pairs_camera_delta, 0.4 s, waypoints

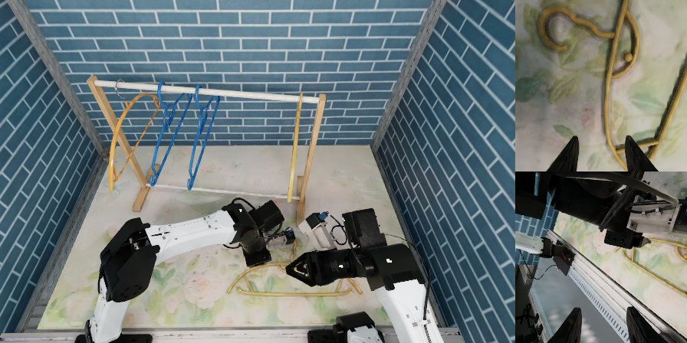R 88 223 657, -76 28 59, 63 10 77, 41. L 11 254 852, 23 58 78, 21 75 -62, 42. Camera 881, 1 -65 -76

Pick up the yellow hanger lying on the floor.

R: position x=+0 y=+0 z=+0 rotation rx=-0.1 ry=-0.1 rz=-0.1 grip=+1 | L: position x=+9 y=+5 z=+4 rotation rx=-1.0 ry=+0.9 rz=+1.2 grip=+1
